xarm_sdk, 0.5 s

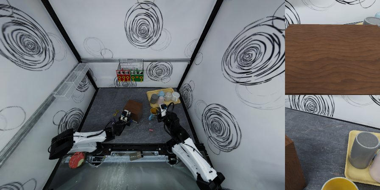R 241 -198 260, 88 36 -31, 38 -93 0, 30. L 245 53 186, 91 -38 -18, -39 -92 0, 36. Camera -121 -57 892, 64 -1 -77, -1 -100 1
right.set_servo_cartesian([240.5, -197.6, 260.5, -179.3, -71.9, 21.6])
right.set_gripper_position(265)
left.set_servo_cartesian([245.3, 52.8, 186.0, -178.5, -79.5, -24.1])
left.set_gripper_position(323)

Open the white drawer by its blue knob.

right.set_servo_cartesian([240.6, -197.6, 260.2, -179.1, -71.9, 21.5])
right.set_gripper_position(266)
left.set_servo_cartesian([207.5, 67.7, 144.8, -178.4, -74.2, -25.5])
left.set_gripper_position(325)
